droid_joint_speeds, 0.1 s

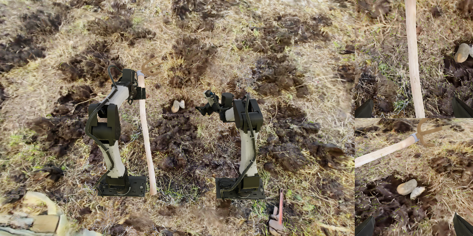R joints 6 139 68 40 -42 -22, 512 -114 170, 57 73 -37, 79 -61 0, 91. L joints -2 115 85 -32 -3 -7, 487 274 269, 48 4 -88, 10 -100 1, 92. Camera -162 7 1170, 49 2 -87, 2 -100 -1

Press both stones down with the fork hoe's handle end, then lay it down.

done
